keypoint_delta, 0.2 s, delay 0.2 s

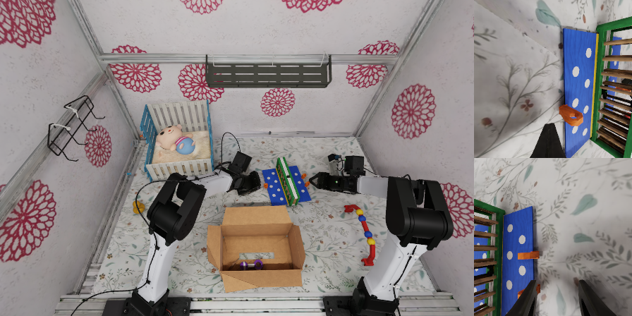R 329 779 512, -44 71 55, 88 46 11, 45. L 79 777 484, 58 77 28, 78 -62 7, 0. Camera 803, -1 77 64, 100 1 0

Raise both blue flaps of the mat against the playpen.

R499496498494494501502499505 L505497505502495507495501507
